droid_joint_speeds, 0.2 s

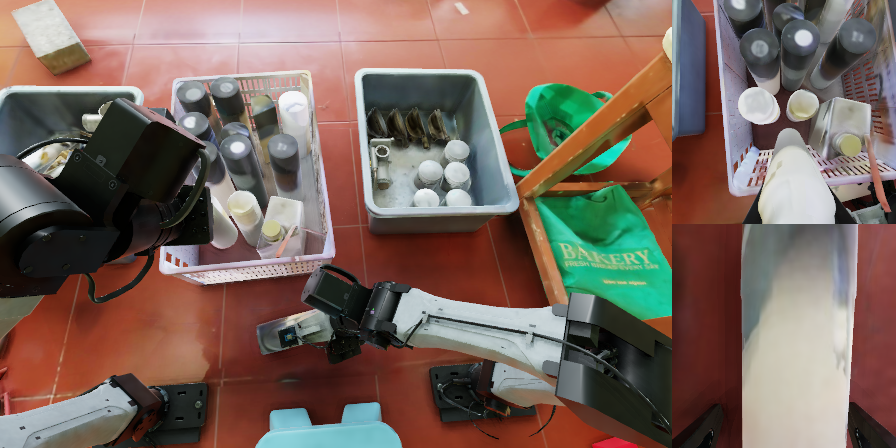R joints 63 92 45 -23 -9 -40, 124 -9 21, 2 37 -93, 97 22 11, 88. L joints -40 80 98 -83 -17 -35, 252 163 299, 49 -3 -87, -3 -100 2, 34. Camera 45 -1 717, 39 -6 -92, -6 -100 4

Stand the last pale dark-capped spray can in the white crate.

[0.01, 0.02, 0.00, 0.03, 0.02, 0.01, 0.51, 0.05, 0.03, -0.50, 0.35, 0.07, 0.04, 1.00]
